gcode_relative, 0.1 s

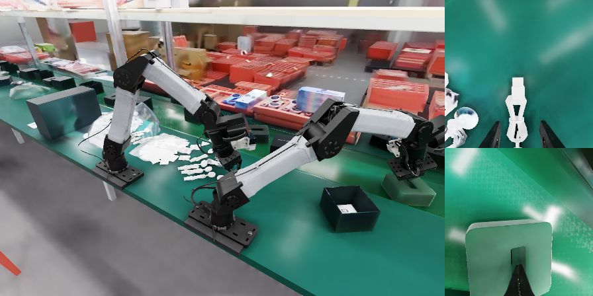R 449 -651 56, 47 -20 -86, 43 -80 42, 0. L 213 -138 30, 30 -18 -94, -53 -85 0, 43. Camera -393 -500 545, 71 48 -52, 55 -83 -1

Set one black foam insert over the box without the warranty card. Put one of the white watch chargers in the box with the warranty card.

T1 G91 G1 X0.6 Y-0.7 Z-2.1 A0.0 B0.2 C0.0 S12.6
T2 G91 G1 X0.6 Y-0.6 Z-1.8
